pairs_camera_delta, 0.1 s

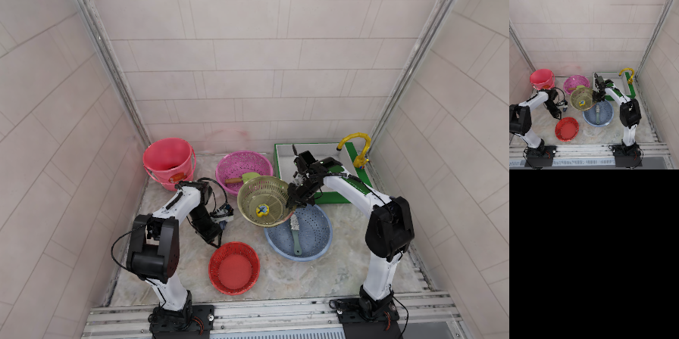R 135 140 886, -43 62 66, -90 -34 -27, 15. L -147 268 846, 28 82 49, -64 -22 74, 42. Camera 909, 1 -65 -76

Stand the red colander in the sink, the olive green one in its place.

R: position x=+0 y=+0 z=+0 rotation rx=+0.0 ry=-0.1 rz=+0.0 grip=-15 | L: position x=+0 y=+0 z=+0 rotation rx=+0.5 ry=-0.1 rz=+0.0 grip=-1
